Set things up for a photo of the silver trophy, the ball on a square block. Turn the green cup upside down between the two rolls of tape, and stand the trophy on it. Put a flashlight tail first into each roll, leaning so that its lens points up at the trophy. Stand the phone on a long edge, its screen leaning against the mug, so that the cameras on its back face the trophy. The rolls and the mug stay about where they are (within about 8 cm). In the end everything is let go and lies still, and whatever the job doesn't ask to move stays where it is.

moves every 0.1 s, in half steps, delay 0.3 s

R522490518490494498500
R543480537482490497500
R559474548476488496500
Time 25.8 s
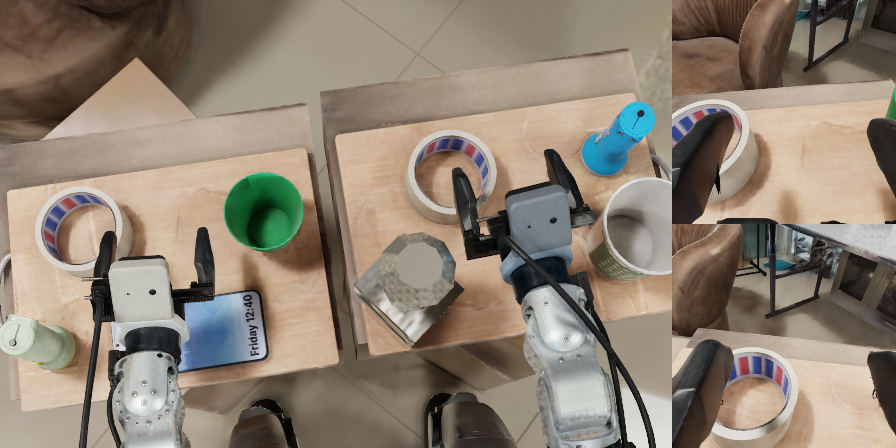C576 R541694315485520597598492517076e557687228 L458705300489529595599508509076e471692213

R544488529480494499500
R546494527478492501500
R553486535476490498500
R568476547474488496500
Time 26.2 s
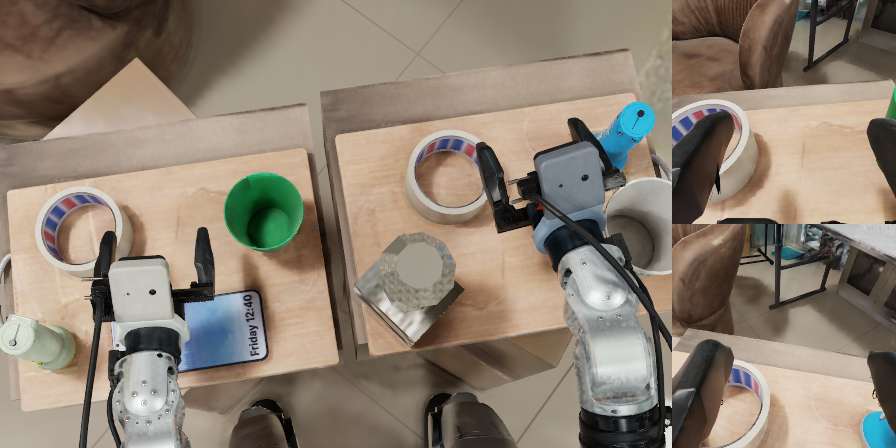C576 R547690321479528594597491524076e563684236 L458705300489529595599508509076e471692213

R571484535468490499500
R581488527462490498500
R562494516470494499500
R557508487470498499500
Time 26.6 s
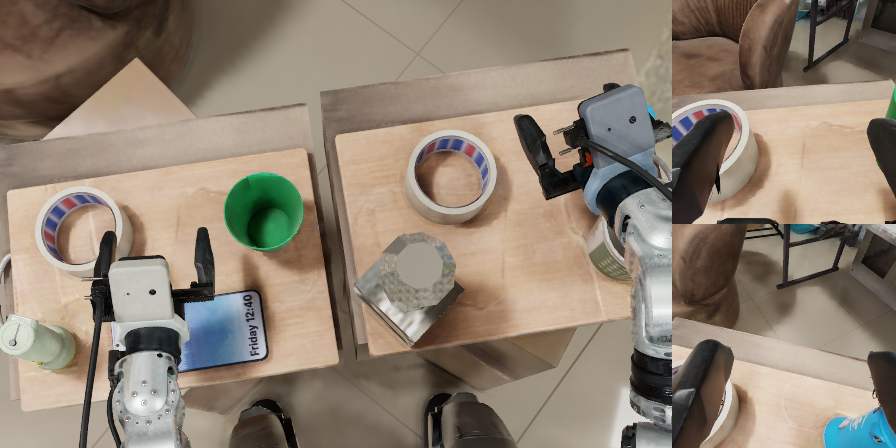C576 R556687327473542587594492533076e570675246 L458705300489529595599508509076e471692213

R550514467470500497500
R554502466472502496500
R539502468480502497500
R531500472486504498500
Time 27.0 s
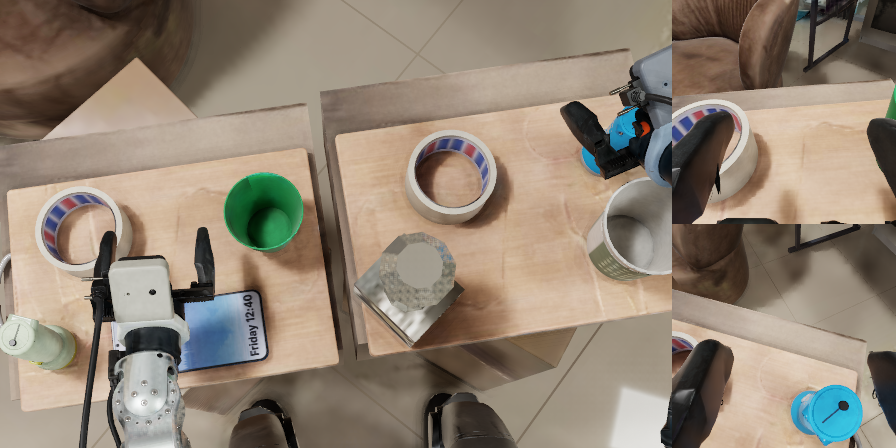C576 R566688328470559575592497539076e576665253 L458705300489529595599508509076e471692213

R524496477492504499500
R521492481494504499500
R521492485496504499500
R518490489496504499500
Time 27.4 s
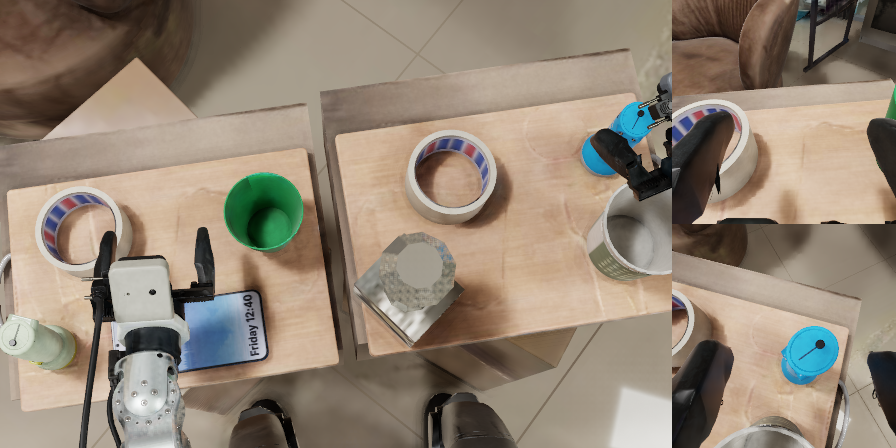C576 R572691322472569566592499539076e580661252 L458705300489529595599508509076e471692213

R518492489
R520492489498504500500
R520490489498504500500
R519486497
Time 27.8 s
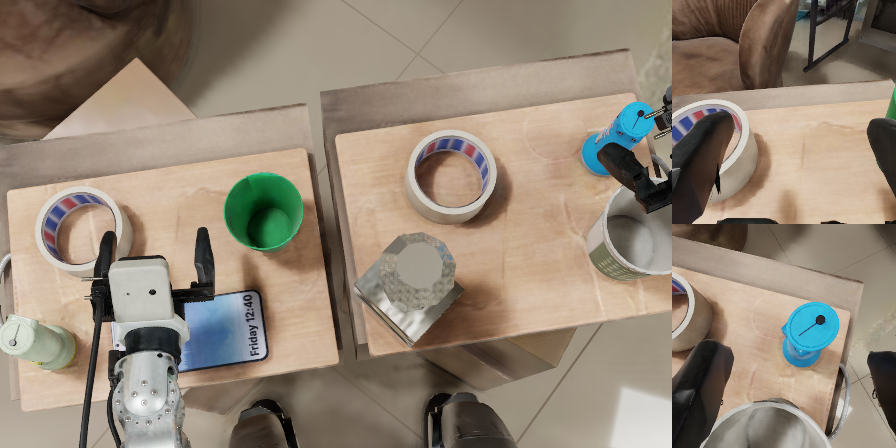C576 R573692319473573563592500539076e581661251 L458705300489529595599508509076e471692213

R514486500
R514486502
R514486502
R514484504
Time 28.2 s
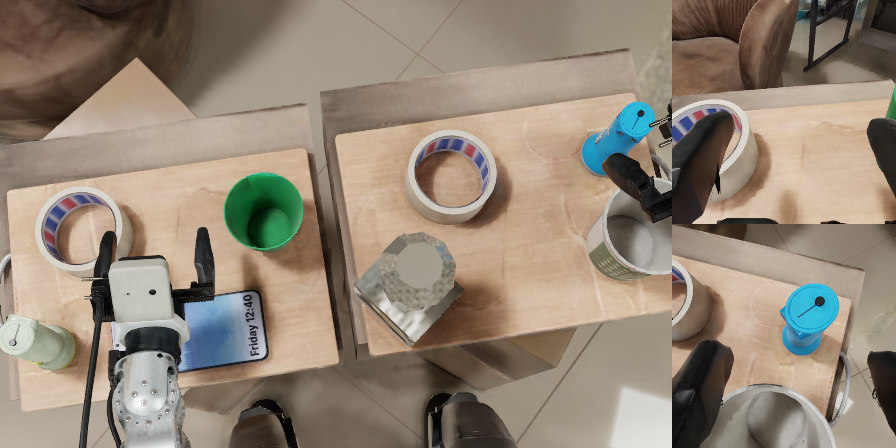C576 R574693316473574561592501539076e582661250 L458705300489529595599508509076e471692213

R514484504
R514486504
R514484504
R514484504
R514484504
R514484504
R514484504
R510488504
R506492503
R502494502
R502496502
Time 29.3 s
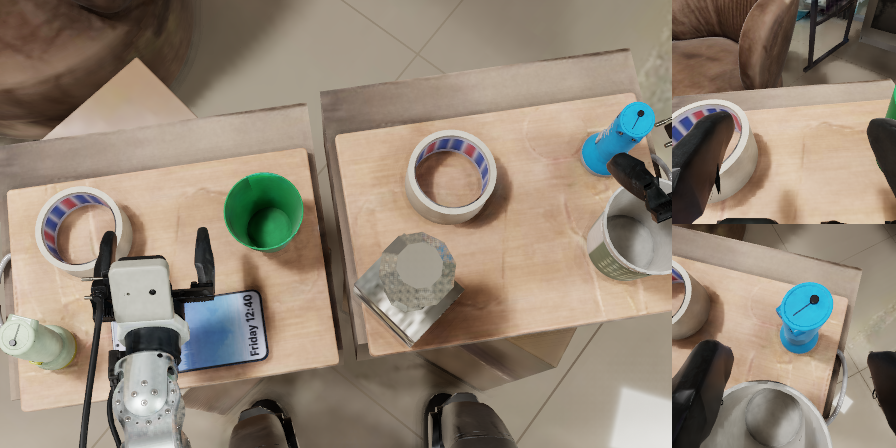C576 R575692316474574562593501538076e582660250 L458705300489529595599508509076e471692213

R502496502
R502496502
R502496502
R502496502
R502496502
R502494502
R502496502
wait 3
R496516516
R489532529
R490532525
R493536519
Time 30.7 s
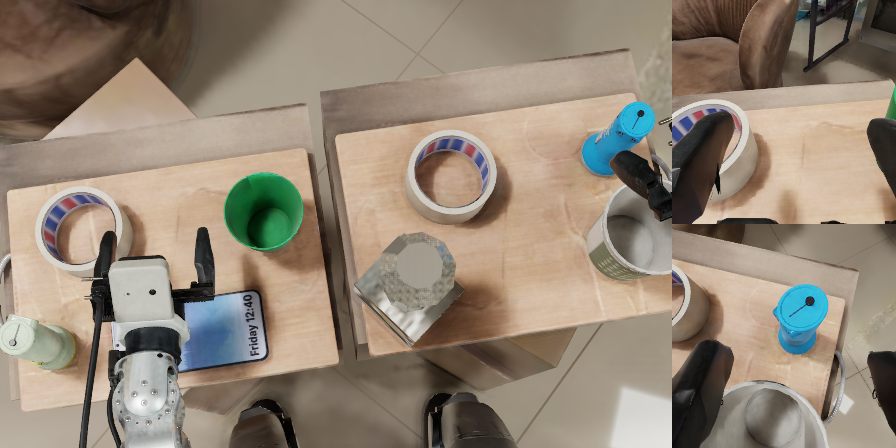C576 R576691317474574562593501537076e582660250 L458705300489529595599508509076e471692213

R493536519
R488536522500500498500
R492530515
R492524513
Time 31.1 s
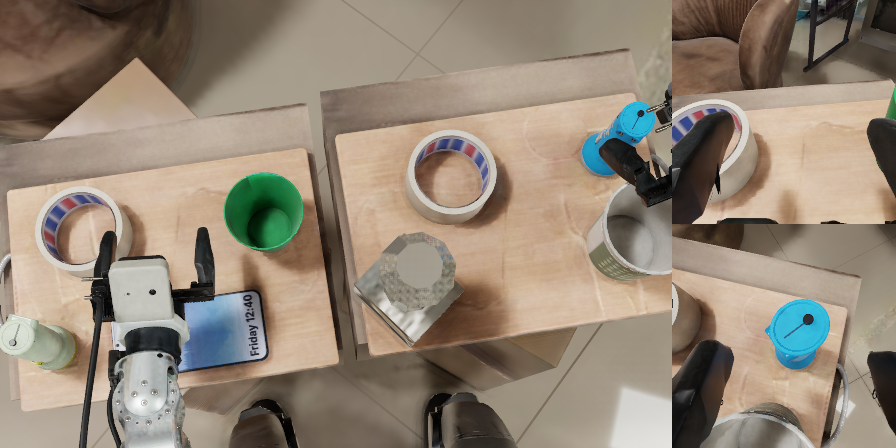C576 R575695321474573563593502537076e580661252 L458705300489529595599508509076e471692213

R492520511
R490520511
R491520509
R491516507
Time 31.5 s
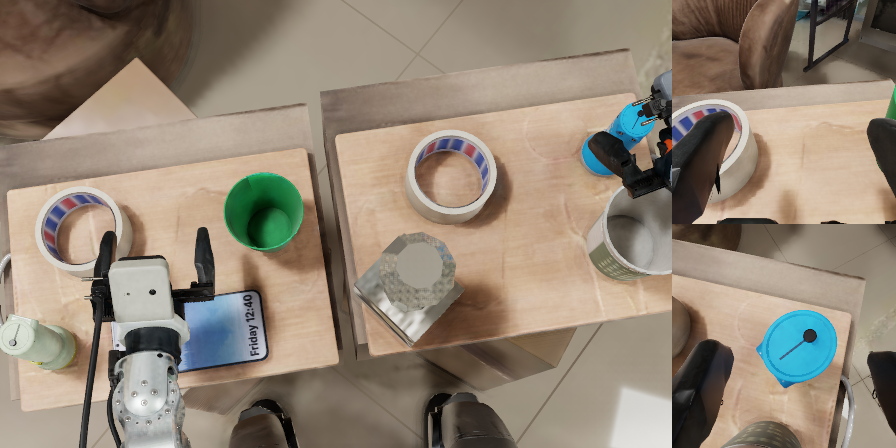C576 R574700324475573564593502536076e577661255 L458705300489529595599508509076e471692213

R491516507
R489516508501496496500
R489512504
R491508503
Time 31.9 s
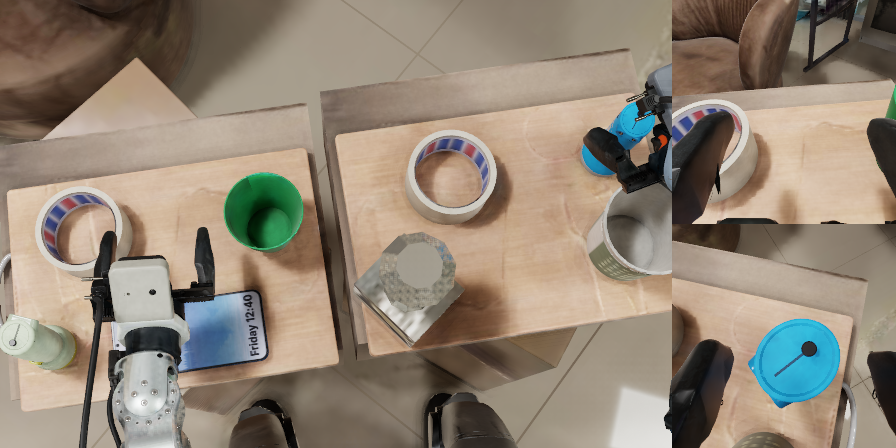C576 R573702326475573564594502535076e575661257 L458705300489529595599508509076e471692213

R490506500
R492506499
R490506500
R490506498
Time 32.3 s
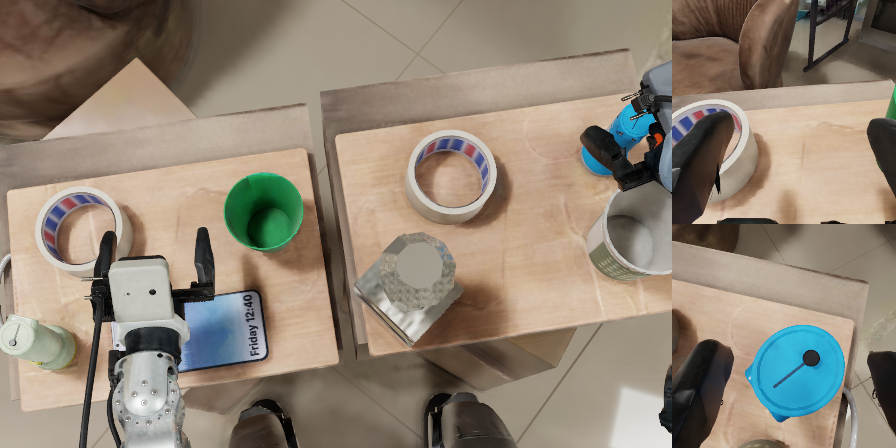C576 R573703327475573564593501536076e574660257 L458705300489529595599508509076e471692213

R492506499
R490506498
R492506499
R492506499
R492508499
R492506499
R492506499
R490504498
R490504498
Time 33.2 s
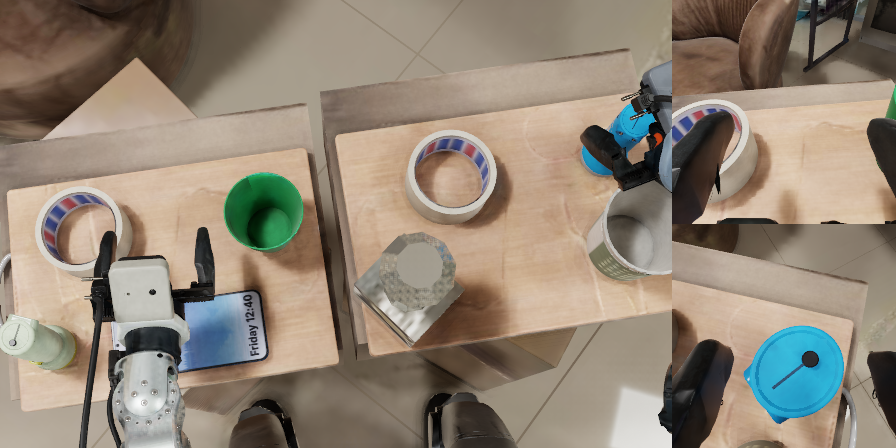C576 R573703327475572564593500536076e574660257 L458705300489529595599508509076e471692213

R490504498
R492508497
R492508499
R494506497
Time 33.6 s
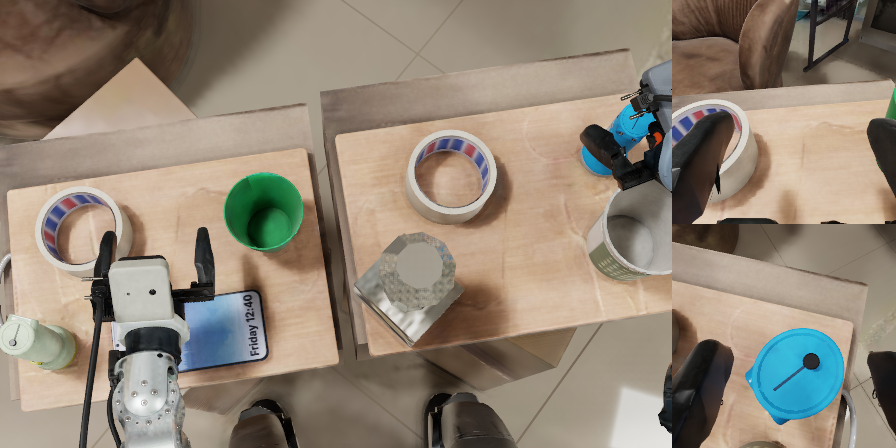C576 R573703327475572565593500536076e574660257 L458705300489529595599508509076e471692213

R494506497
R494504499
R494506499
R494508497
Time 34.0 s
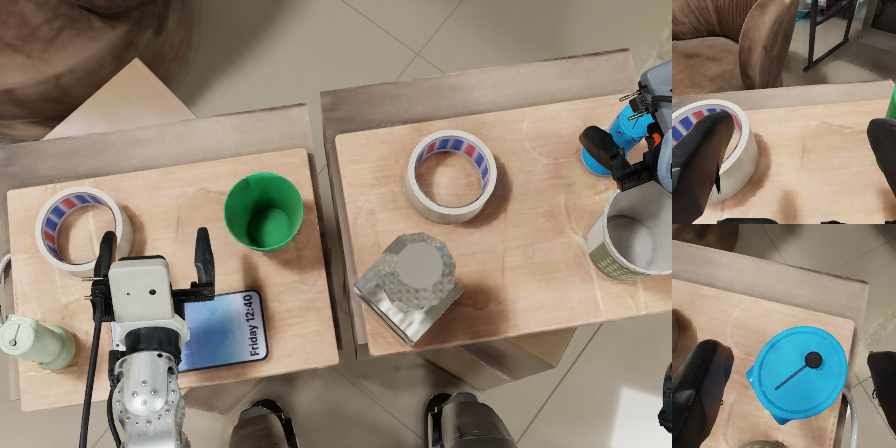C576 R573703327475573564593500536076e574661257 L458705300489529595599508509076e471692213

R494506499
R494504499
R494504499
R494504499500498500460
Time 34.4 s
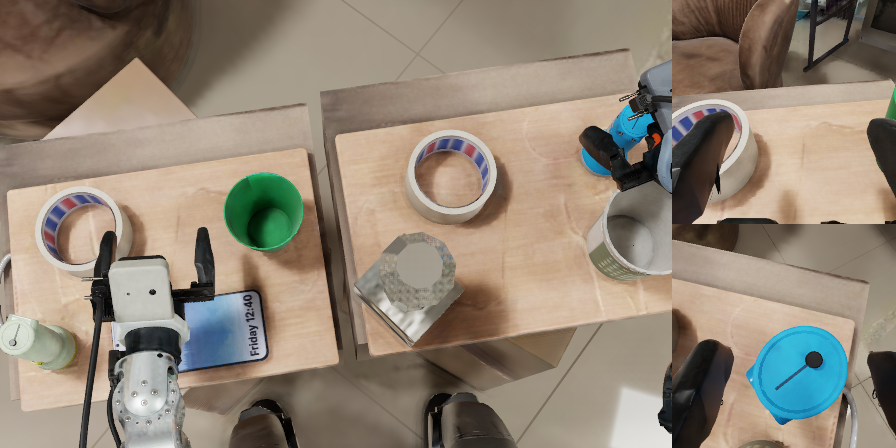C576 R573703327475573564593500536076e574661257 L458705300489529595599508509076e471692213

R494504499500498500460
R494504499500498500460
R494504499498498500460
R494504499498498500463
R494504499498498500463
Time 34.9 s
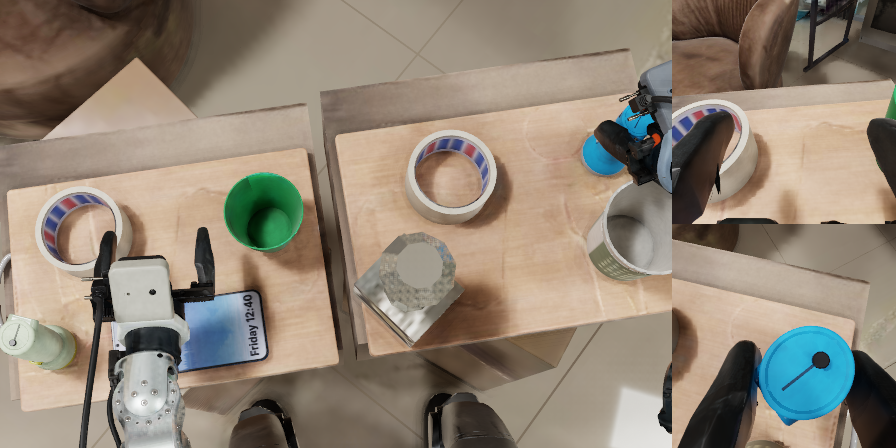C576 R573703327475573564593500536043e574661257 L458705300489529595599508509076e471692213

R494504499500498498463
R494504499
R494504499
R494504499
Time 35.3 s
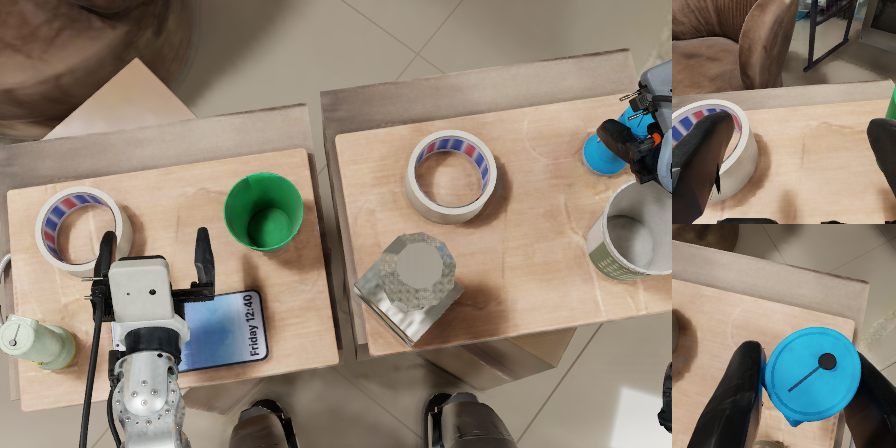C576 R573703327475573564593500536038e573660257 L458705300489529595599508509076e471692213

R494504499
R494504499
R494504499
R494504499
R494504499
R494504499
R496504499
R498504500
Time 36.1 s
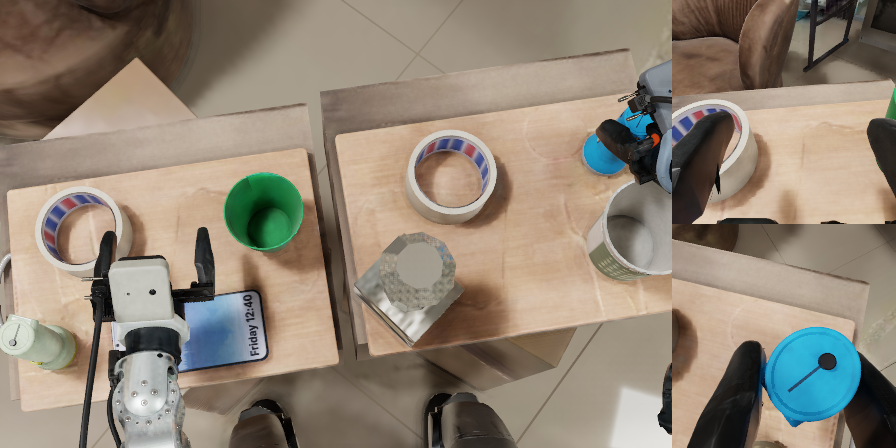C576 R572703327475573564593500536038e574661257 L458705300489529595599508509076e471692213

R498504500
R498504498
R498504498
R498504498
R498504498
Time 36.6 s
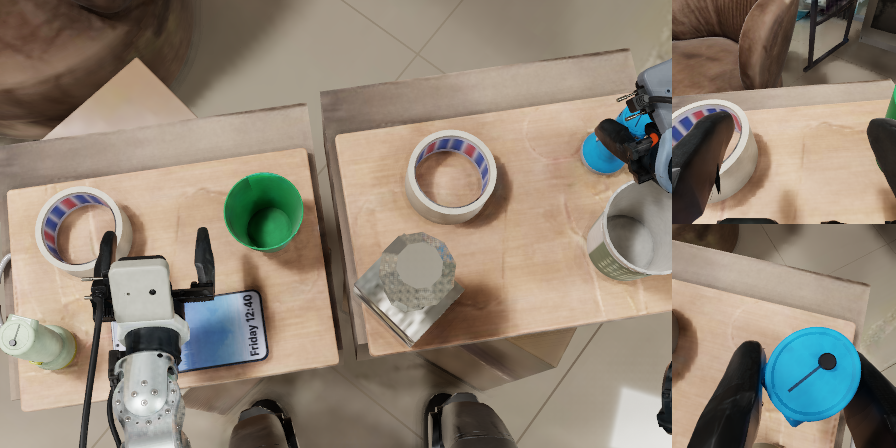C576 R572703327475572565593499536038e573661257 L458705300489529595599508509076e471692213

R498504498
R498504498
R498504498
R498504498
hold
R500504498
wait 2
R500474498 L504496501504506488500
R500444498 L506492501507514479500
R492422501501498508490 L508488503511518469500
R487410504506498515490 L506486503513518470500
R469432503508496530490 L508484503513518468500
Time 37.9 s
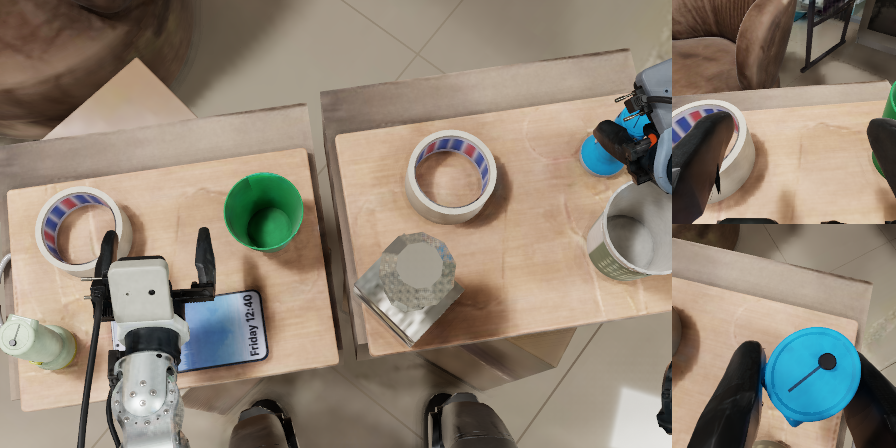C576 R572702326475574563593500537038e574660257 L459705300492528596600504507076e471692213

R459452502510496540490 L506484503513518468500
R455466503511496546490 L506484503513518468500
R451476503510496550490 L504484503513518468500
R447478504510494550490 L506480503513518468500
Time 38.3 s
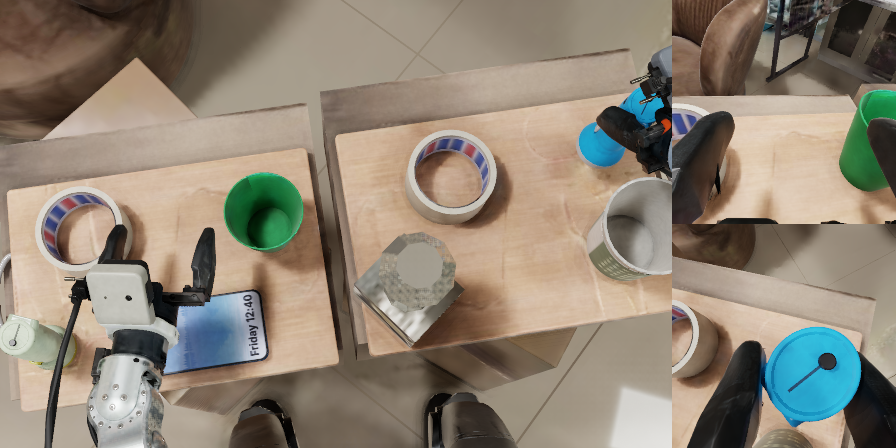C576 R568692326467570563592509538038e575658257 L461703301508522597599486495076e469691213

R449476502512494551490 L506478503511518467500
R449472502513494549490 L509474505511518467500
R449468502511496548490 L511472506511516467500
R447462504510496550490 L515470506509518467500
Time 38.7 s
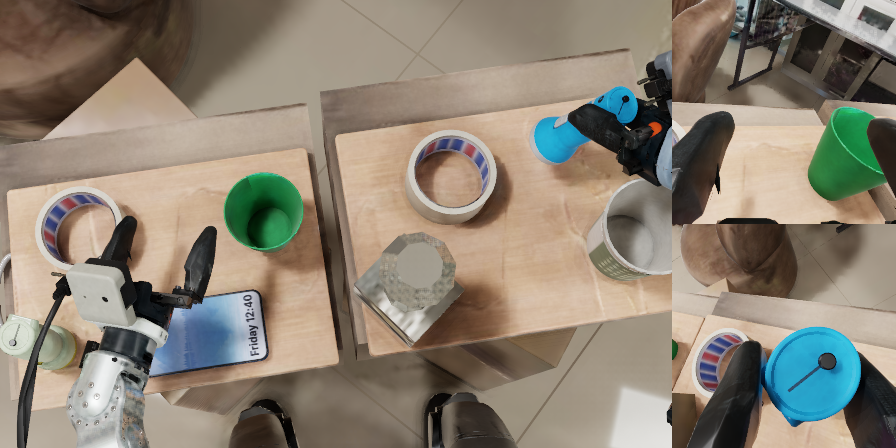C576 R561690325450558564586530540038e575660257 L463701301521513597594470484076e467691215

R447462502508496550490 L515468506509518467500
R447456502508494550490 L521462509509520467500
R447452502509494548490 L521460511509518467500
R443448501508494550490 L524454512509518467500
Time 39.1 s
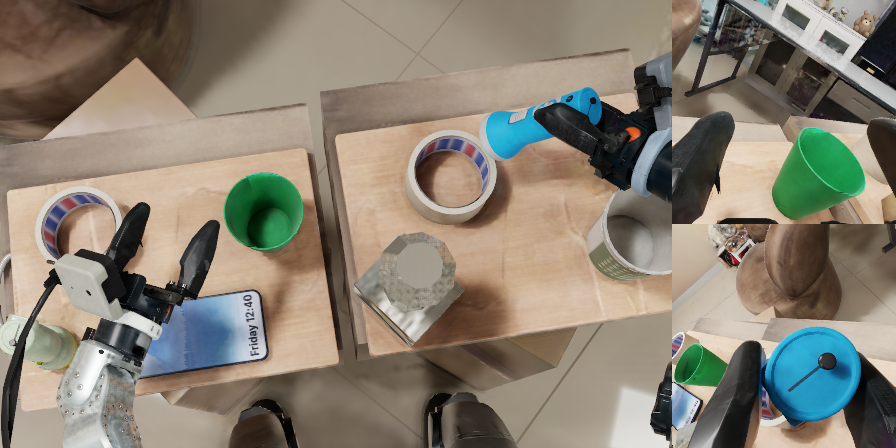C576 R550687325433537564572554544038e572664256 L466695303534500594583453470076e466690219

R441438503510494550490 L524450512507518467500
R441434503508494550490 L530444513508520465500
R441430503508494550490 L532442515508520465500
R439426503506494550490 L536438516508520465500
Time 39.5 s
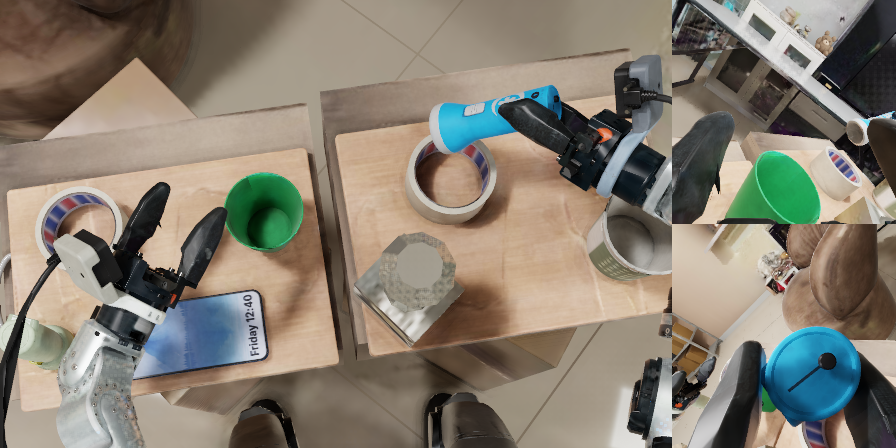C576 R540682324423516562553571547038e568667256 L470688305543488589569440458076e466688224

R439422503507494548490 L538436518507520467500
R439418503507494548490 L538432518505522466500
R439418501507494548490 L538434518505522466500
R439420501506492550490 L538434518505522466500
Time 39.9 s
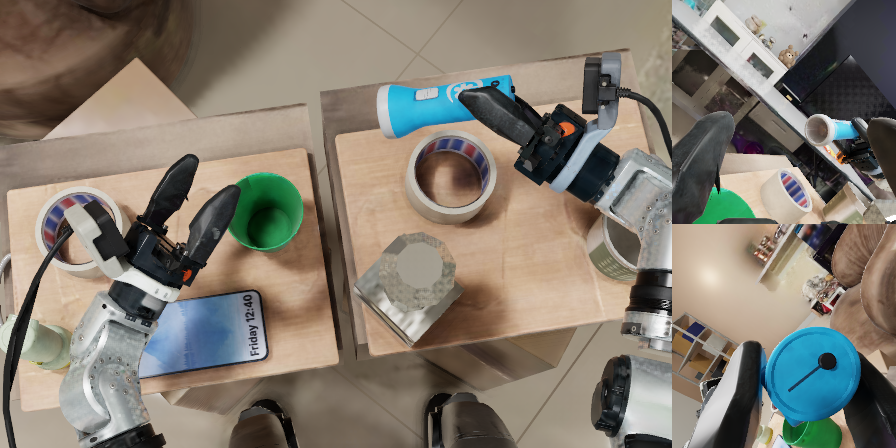C576 R528674324420493559530582549038e562669257 L476678308550474583551431448076e467686229

R441420501506492550490 L538434518505520466500
R451430503508496542490 L532442515505518470500
R460440500507496535490 L526450512504514474500
R475454502506498525490 L517464509503510482500
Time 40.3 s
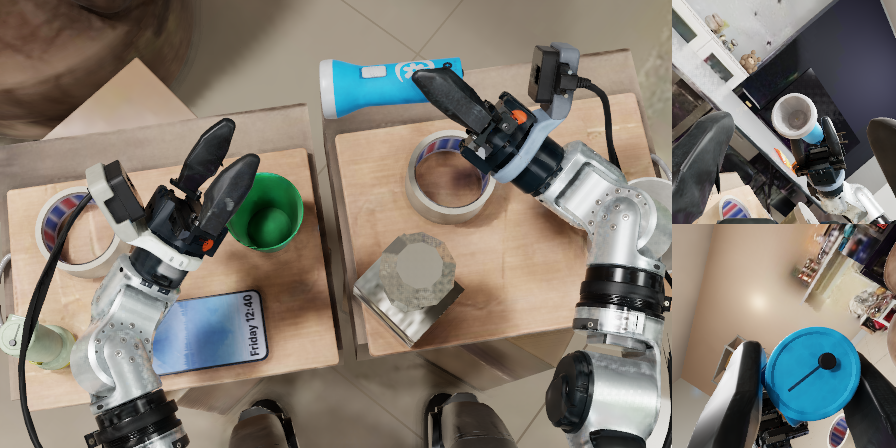C576 R516663324422471556504586550038e554670258 L483666311553461575530425441076e469684236

R484464501505498519490 L513474506504508488500
R492474501504500511490 L508484503503506492500
R494476499505500507490 L506488501503504494500
R498478500505500505490 L504490501
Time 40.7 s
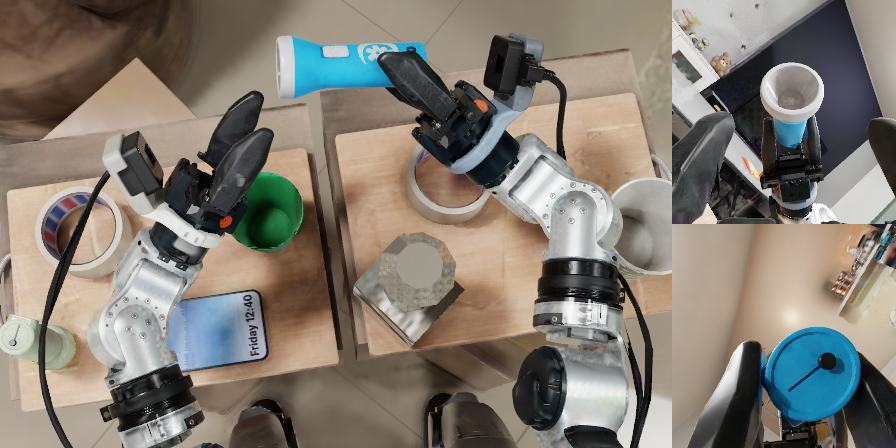C576 R510656324427458554488585551038e549669259 L487659313553454571516424438076e472681240

R498478498505500505490 L502488500
R498480498505498505490 L502488500
R498480498506498503490 L502488500
R498484498 L502488500
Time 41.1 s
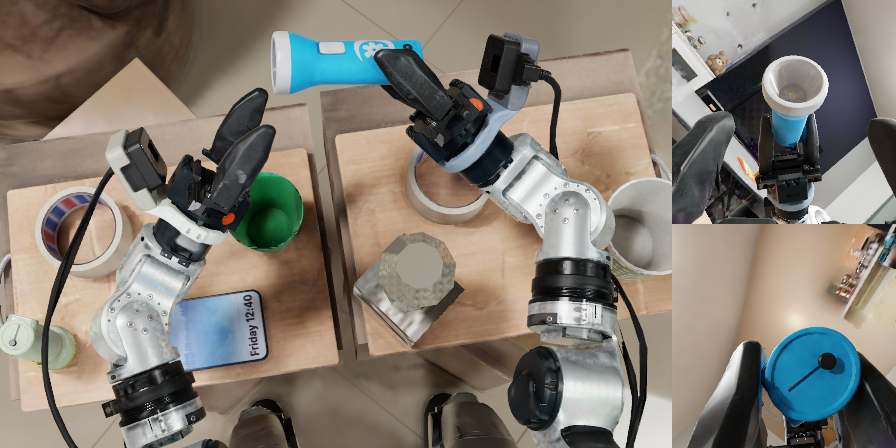C576 R509655324429456554486585551038e548669259 L488659314553453570514423438076e472681240

R500482500 L502488500
R500482500506500503490 L502488500
R500482500506500503490 L502488500
R500480500506500503490 L502492500
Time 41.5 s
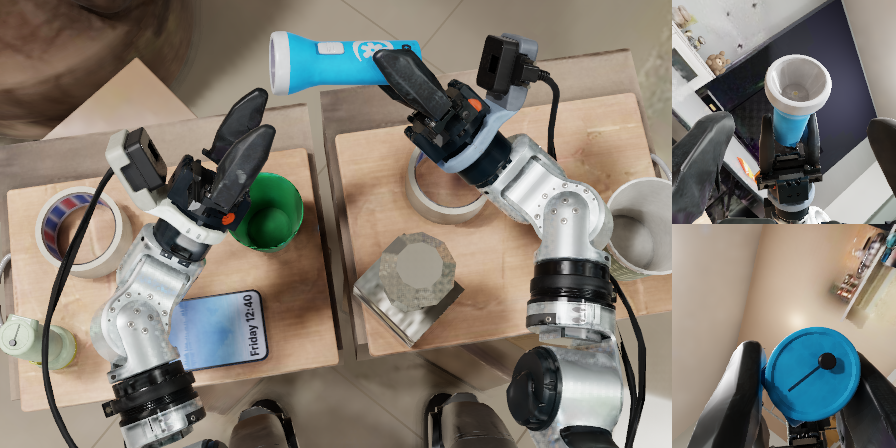C576 R509655324429455554485585550038e548669259 L488659314553453570514423438076e472681240

R500482500 L502492500
R500482500 L502492500
R500482500 L502492500
R500480500506500503490 L502492500
R500480500506500501490 L502492500
R500480500506500501490 L502494498
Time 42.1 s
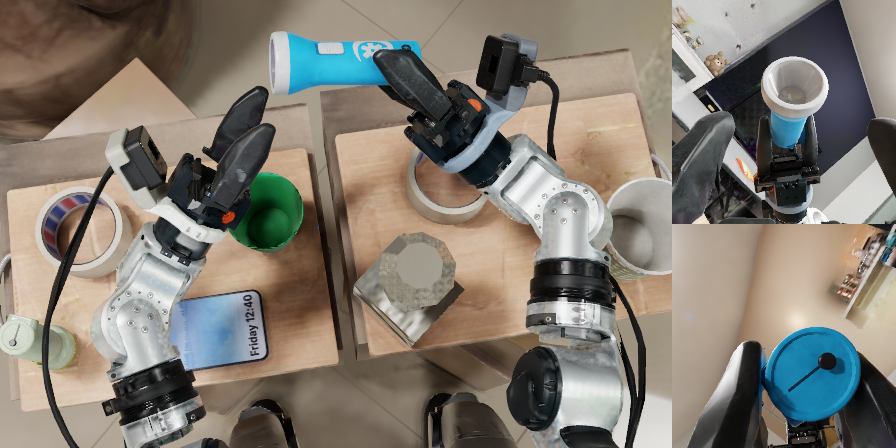C576 R509655324429455554485585550038e548669259 L488658314553452570513423437076e472681241

R500480500506500503490 L502496498
R500480500506500503490
R500480498506500503490
R500480498506500503490
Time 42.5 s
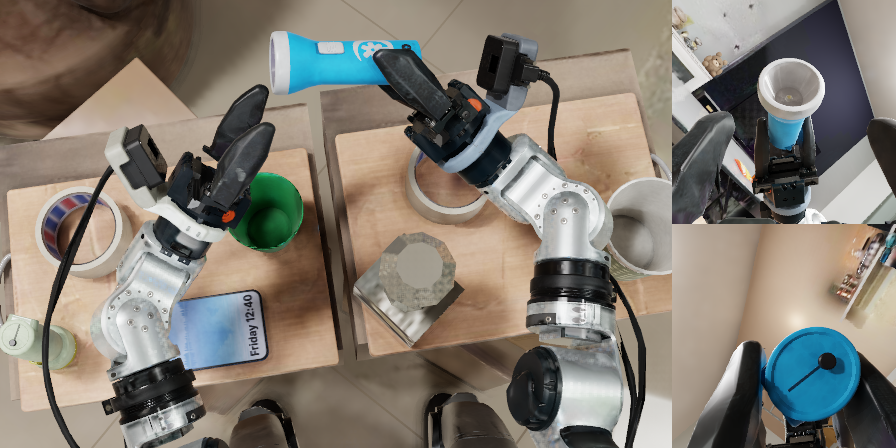C576 R509655324429455554485585550038e548669259 L488658314553451569513424437076e472681241

R498480498506498503490
R498484498
R498486498
R500482500506500503490
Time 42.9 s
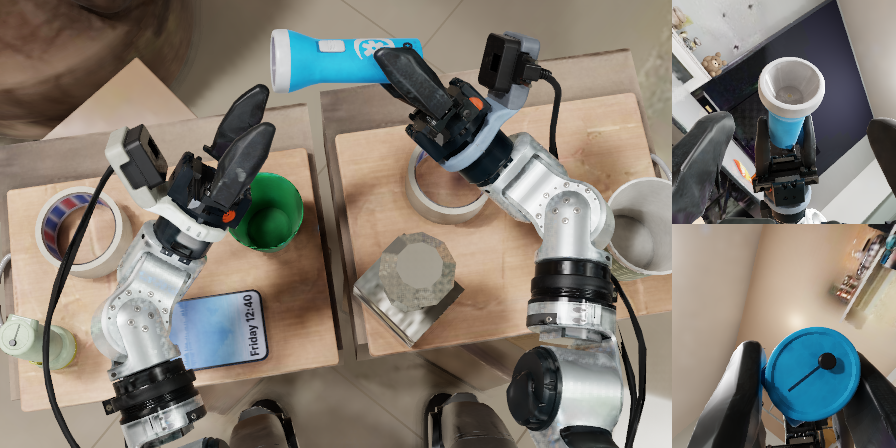C576 R509655324429455554486585551038e548669259 L488657314553451569512424436076e472681241

R500482500506500503490
R500482500
R500482500
R500482500 L509486520502496502500
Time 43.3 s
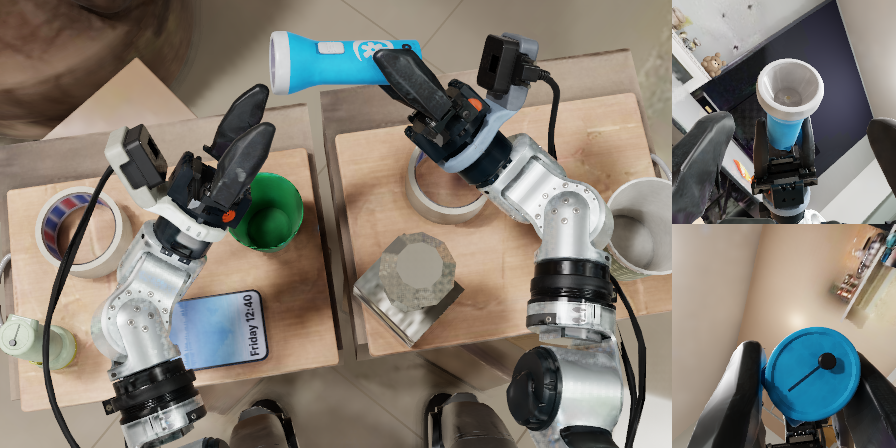C576 R509655324429455554485585551038e548669259 L488657314553451569513424436076e472681241

R500482500 L518472539505492505500
R500482500 L518476541503492505500
R500482500 L513492530499494504500
R500486500 L511500520
R500486500 L510496516
R500486500 L510496514
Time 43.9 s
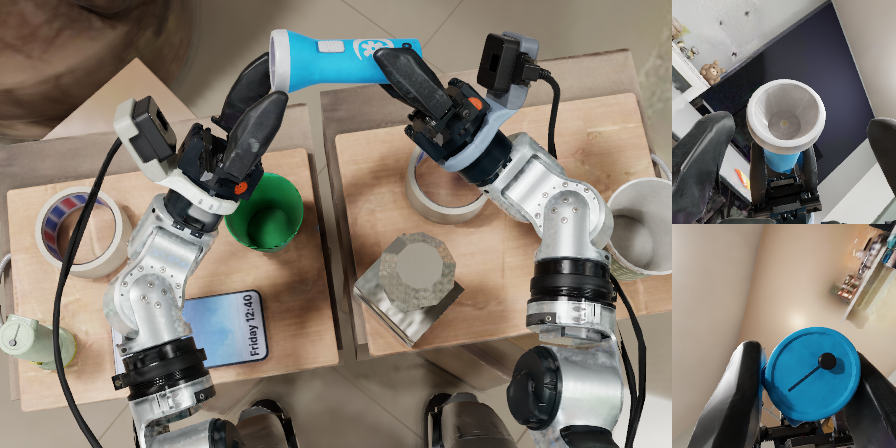C576 R509655324429455554485585551038e548669259 L491653319551449569515426434076e474677245

R500486498 L510496512
R500486500 L510496512
R500486500 L507498509
R500490500 L505500507
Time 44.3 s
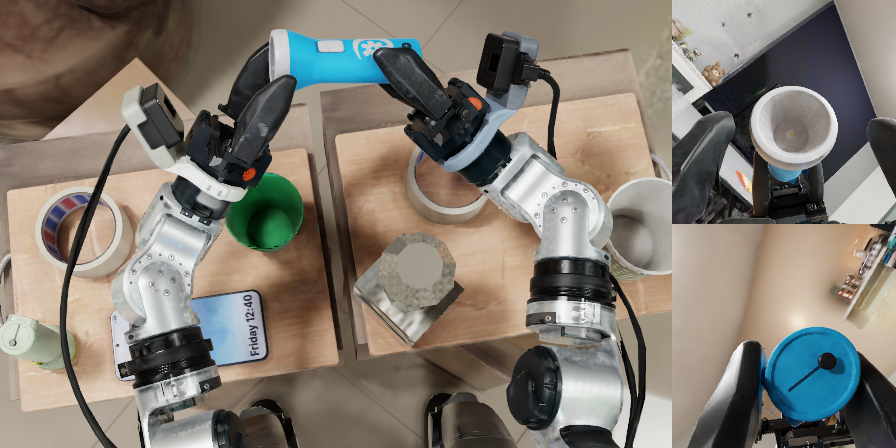C576 R509654324429455554485585551038e548669259 L492652321551449570515426435076e474675247

R500488498 L504500503
R500488498
R500488500
R500490500
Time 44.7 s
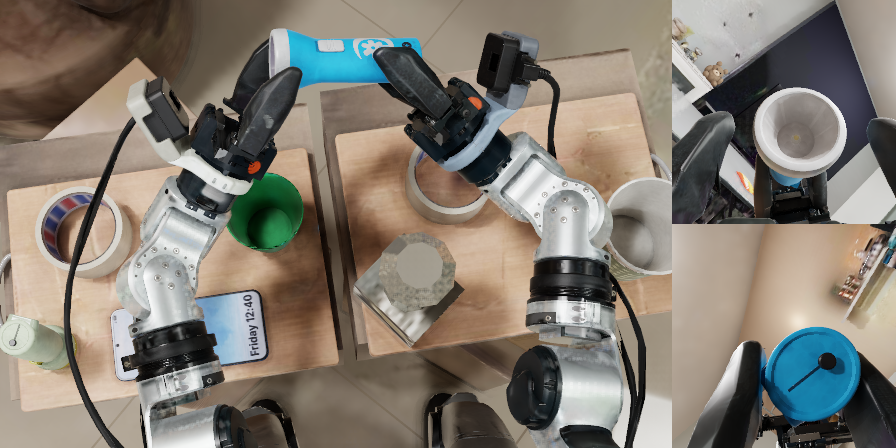C576 R509654324429454554484584551038e548669259 L493652322551450570515425436076e475674247

R500490500
R500488498
R500488498
R500488500
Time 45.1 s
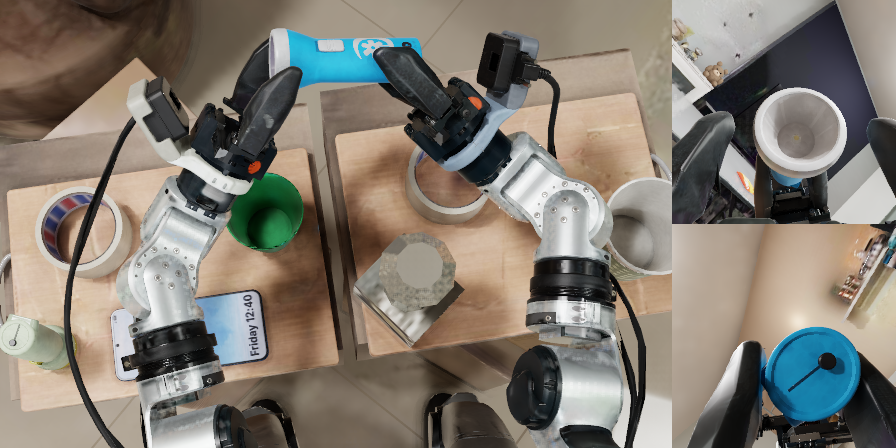C576 R509654324429454554485584551038e548669259 L493652322551450570516425436076e475674247

R500490500
R500492500
R500488498
R500488498
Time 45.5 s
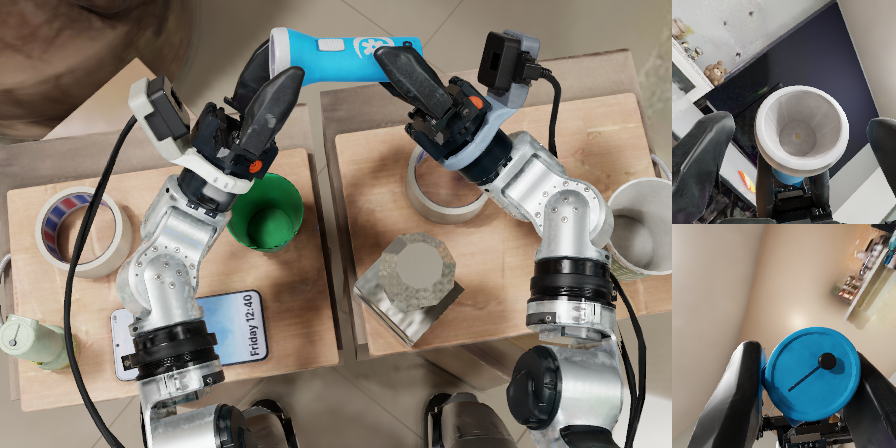C576 R509654324429454554485584552038e548669259 L493651322551450570516425435076e475674248

R500488500
R500490500
R500492500
R500488498
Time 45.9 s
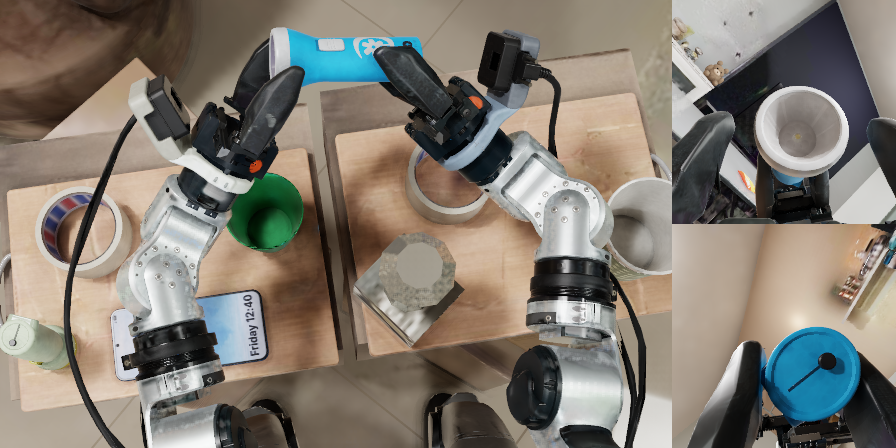C576 R509654324429454554485584552038e548669259 L493651322551450570516426435076e475674248

R500488500
R500488500
R500490500
R500488498
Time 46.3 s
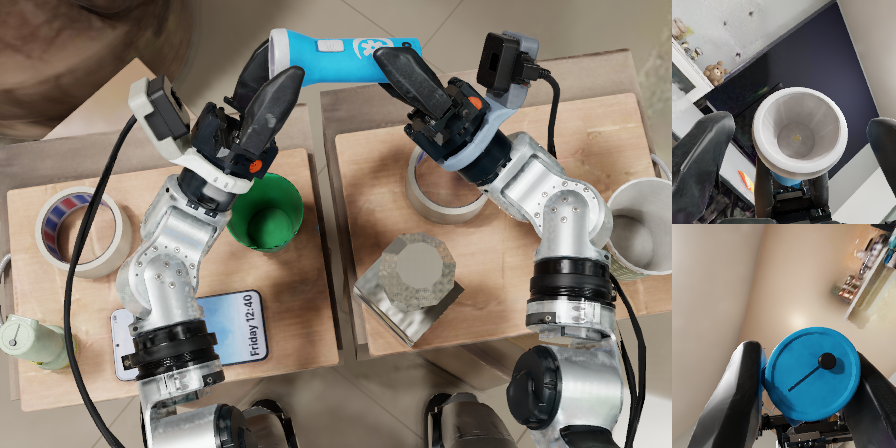C576 R509654324429454554484584551038e548669259 L493651322551450570516426435076e475674248

R500488498
R500488500
R500492500
R500492500
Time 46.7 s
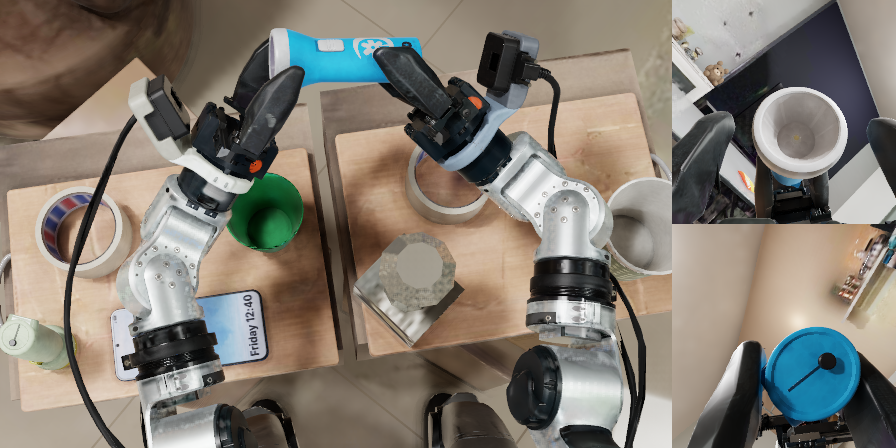C576 R509654324429454554485584552038e548669259 L493651322551450570516426435076e475674248

R500488500
R500488500
R500488500
R500488500 L500500500500500500460
